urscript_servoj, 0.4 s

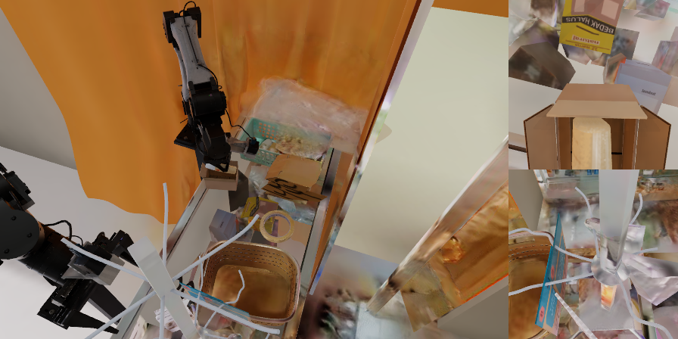R joints -17 52 65 -48 -16 -11, 278 -349 311, 83 3 -55, 3 -100 -1, 95. L joints -49 92 63 -59 -9 -66, 205 116 84, 14 8 -99, 30 -95 -4, 20. Camera 519 -435 820, -24 60 -77, 93 37 0
servoj([-0.3036, 0.9024, 1.1260, -0.8347, -0.2785, -0.1841]) # right
rq_move(0) # right
servoj([-0.8551, 1.6023, 1.1021, -1.0375, -0.1562, -1.1572]) # left
rq_move(202) # left

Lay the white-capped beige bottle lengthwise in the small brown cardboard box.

servoj([-0.8957, 1.5924, 0.9916, -0.8787, -0.2571, -1.1791]) # left
rq_move(240) # left
